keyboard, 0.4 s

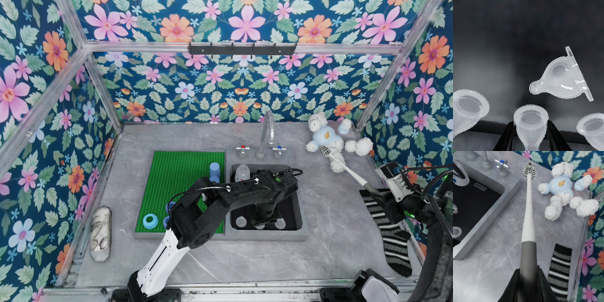R 437 612 349, -21 67 71, 88 -20 44, 19. L 130 827 356, 0 100 0, 98 0 18, 35. Camera 856, 1 77 63, 100 -1 0

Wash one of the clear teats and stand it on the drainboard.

R> x19 L> x22
